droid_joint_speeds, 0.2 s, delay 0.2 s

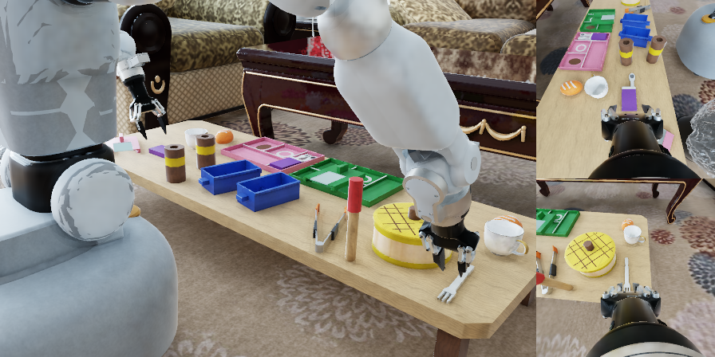R joints -54 0 -17 84 85 -12 -11, 381 -603 246, 49 3 -87, 5 -100 0, 32. L joints 153 43 -65 -33 -68 -36 68, 527 431 245, 0 -49 -87, -100 -1 0, 75. Camera -434 -880 733, 70 61 -37, 66 -75 1

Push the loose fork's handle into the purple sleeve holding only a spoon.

[0.10, 0.34, 0.09, -0.24, -0.27, -0.15, -0.01, 0.69, 0.07, 0.05, 0.01, -0.04, 0.02, 0.02, -0.16, 0.24]
